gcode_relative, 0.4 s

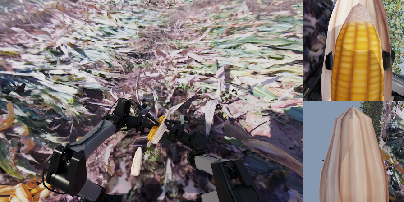R 307 -52 436, 47 85 22, 9 21 -97, 57. L 284 -6 442, -8 -98 -20, -11 -20 97, 71. Camera -113 -19 1023, 70 5 -71, 6 -100 -1

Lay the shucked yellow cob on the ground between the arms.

T1 G91 G1 X0.0 Y0.0 Z0.0 A0.0 B0.0 C0.0 S50.2
T2 G91 G1 X0.6 Y0.0 Z-0.5 A0.3 B0.2 C0.1 S49.0
